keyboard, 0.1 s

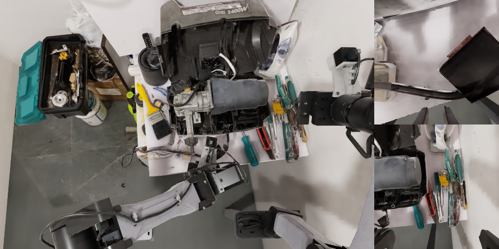R 299 510 207, -2 88 48, 100 2 1, 92. L 64 781 99, 10 90 42, 98 -2 -19, 18. Camera 817, 1 96 30, 100 -1 0

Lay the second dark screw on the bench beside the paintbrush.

L> x1
